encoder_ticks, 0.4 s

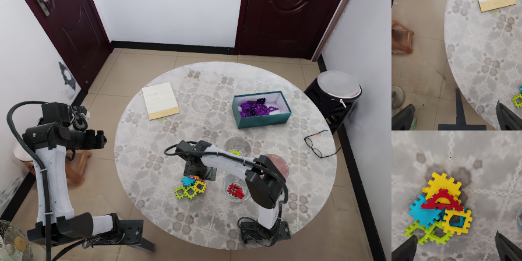R joints 52 106 80 -63 5 63, 221 -48 87, 7 -3 -100, -20 -98 2, 89. L joints 13 77 99 -85 7 10, 271 356 319, 47 -1 -88, 3 -100 3, 92. Camera -136 -34 980, 56 0 -83, -2 -100 -2
2638,3250,2953,1328,2102,2770,89,2200,2925,3178,1077,2132,2166,92

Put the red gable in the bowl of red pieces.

2655,3294,2993,1341,2113,2832,91,2200,2925,3178,1077,2132,2166,92
